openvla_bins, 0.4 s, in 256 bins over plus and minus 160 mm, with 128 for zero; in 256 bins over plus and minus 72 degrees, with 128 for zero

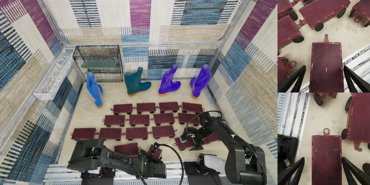R 310 316 793, -43 65 62, -23 -74 63, 92. L 77 387 752, 28 11 95, 87 39 -30, 92. Camera 879, -2 -63 -78

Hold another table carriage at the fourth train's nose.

128 131 133 129 127 128 255 128 131 132 128 128 128 255
